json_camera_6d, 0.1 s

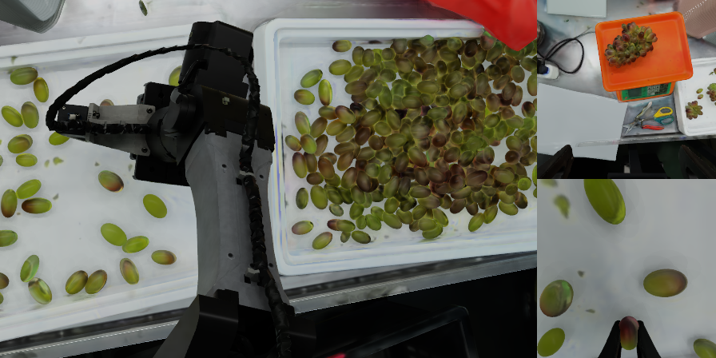R -134 -45 1051, -40 0 92, 12 -99 5, 15. L -534 104 504, -35 -49 80, 93 -5 37, 93. Camera 1054, 39 2 -92
{"right": {"position": [-0.134, -0.045, 1.051], "rotation": [-0.911, -0.128, -0.392, 0.116, -0.992, 0.054], "gripper": 0.015}, "left": {"position": [-0.534, 0.104, 0.504], "rotation": [0.138, -0.872, -0.469, 0.928, -0.051, 0.369], "gripper": 0.093}}

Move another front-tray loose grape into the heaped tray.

{"right": {"position": [-0.127, -0.048, 1.038], "rotation": [-0.913, -0.128, -0.387, 0.126, -0.992, 0.031], "gripper": 0.015}, "left": {"position": [-0.534, 0.104, 0.504], "rotation": [0.138, -0.872, -0.469, 0.928, -0.051, 0.368], "gripper": 0.093}}
